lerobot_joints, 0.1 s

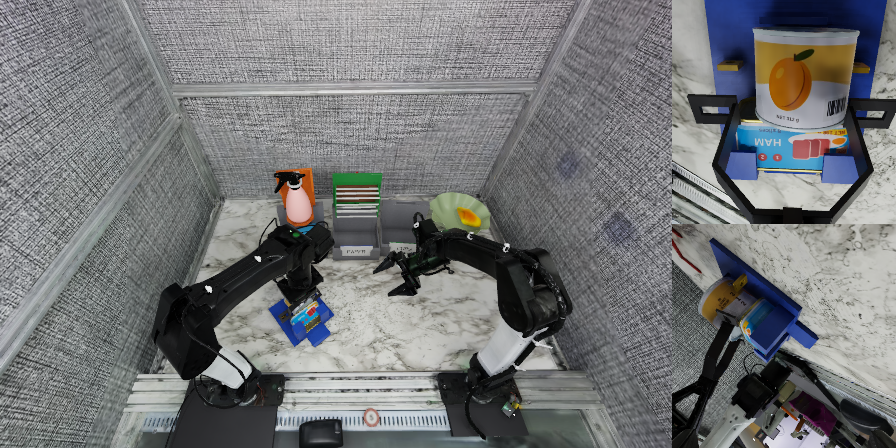R joints 17 98 62 -47 -58 50, 256 -78 123, -18 82 -54, -56 -54 -63, 78. L joints -39 85 73 -79 -1 -77, 195 155 155, 0 3 -100, 62 -78 -2, 8. Camera -156 56 856, 66 1 -75, -1 -100 -2
{"right_j1.pos": 16.7, "right_j2.pos": 98.5, "right_j3.pos": 61.6, "right_j4.pos": -46.5, "right_j5.pos": -57.5, "right_j6.pos": 50.3, "right_grip.pos": 83, "left_j1.pos": -38.8, "left_j2.pos": 85.0, "left_j3.pos": 73.0, "left_j4.pos": -78.6, "left_j5.pos": -0.8, "left_j6.pos": -77.4, "left_grip.pos": 8}

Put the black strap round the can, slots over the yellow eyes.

{"right_j1.pos": 16.7, "right_j2.pos": 98.5, "right_j3.pos": 61.6, "right_j4.pos": -46.5, "right_j5.pos": -57.5, "right_j6.pos": 50.3, "right_grip.pos": 84, "left_j1.pos": -37.2, "left_j2.pos": 83.1, "left_j3.pos": 69.6, "left_j4.pos": -75.1, "left_j5.pos": -1.7, "left_j6.pos": -76.4, "left_grip.pos": 0}
